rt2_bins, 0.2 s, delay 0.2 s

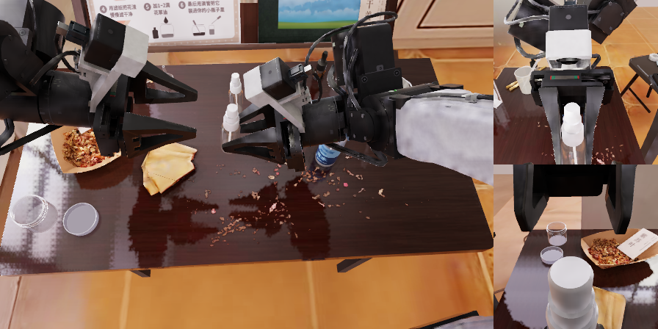R 276 6 154, -4 97 -24, 100 4 0, 25. L 274 58 214, 0 -98 -22, -100 0 -1, 49. Camera 49 -2 551, 42 -2 -91, -3 -100 2

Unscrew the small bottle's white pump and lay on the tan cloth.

0 128 128 128 128 128 128 217 128 128 128 128 128 128 122
